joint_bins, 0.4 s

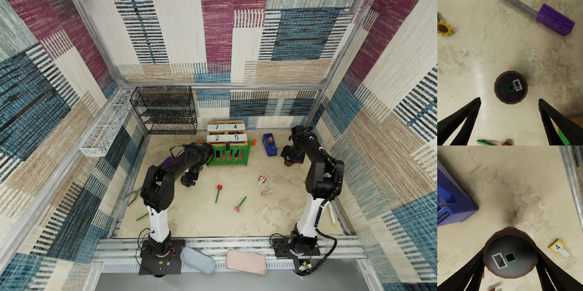R joints -8 115 95 -58 4 20, 430 -375 84, 19 -10 -98, -48 -88 0, 72. L joints -29 111 89 -77 -24 -113, 323 207 98, 6 43 -90, 99 -13 0, 92. Camera -124 30 897, 64 1 -77, -1 -100 -2

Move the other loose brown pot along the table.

139 132 128 121 141 193 84 128 128 128 128 128 128 255
